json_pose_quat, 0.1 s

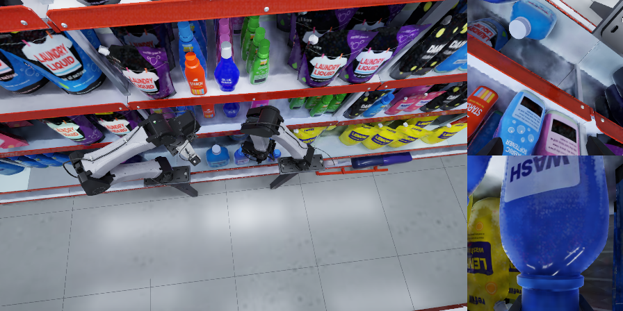R 191 -198 193, 68 -34 -65, 44 90 -1, 40. L 100 193 488, 25 -6 -97, -51 84 -18, 72. Camera -215 23 1288, 28 -2 -96, -9 -100 0
{"right": {"position": [0.191, -0.198, 0.193], "rotation": [0.407, 0.200, 0.886, -0.100], "gripper": 0.040}, "left": {"position": [0.100, 0.193, 0.488], "rotation": [0.113, -0.276, 0.953, -0.062], "gripper": 0.072}}

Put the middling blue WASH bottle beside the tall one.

{"right": {"position": [0.181, -0.178, 0.194], "rotation": [0.410, 0.177, 0.891, -0.085], "gripper": 0.000}, "left": {"position": [0.101, 0.193, 0.488], "rotation": [0.113, -0.276, 0.952, -0.062]}}
